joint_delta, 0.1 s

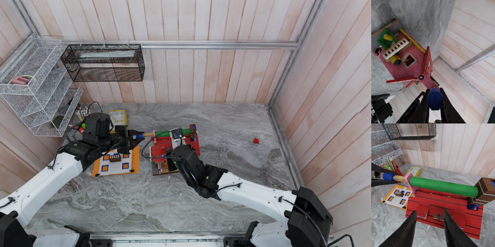R joints 56 77 51 -1 28 19, 294 -22 228, 84 37 -40, 37 -92 -9, 46. L joints -19 76 59 -18 24 -110, 342 103 241, 56 -65 -51, 71 6 70, 20. Camera -124 -62 877, 64 -1 -77, -1 -100 0

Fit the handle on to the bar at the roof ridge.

R500500500500500500501 L497514509507489500497
